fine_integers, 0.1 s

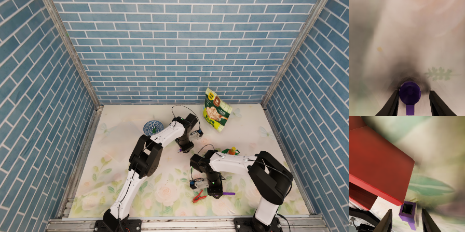R 140 -145 19, -26 -26 -93, 96 -13 -23, 39. L 385 -8 16, 4 -14 -99, -88 -47 3, 44. Camera -112 71 916, 63 -2 -77, -2 -100 1
14028,-14498,1907,22783,20570,-5849,3906,38541,-789,1641,26088,-15559,1592,4437

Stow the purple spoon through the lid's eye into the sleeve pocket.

14415,-14221,1896,22828,20642,-5518,3836,39145,-714,1585,26322,-15425,1961,4536
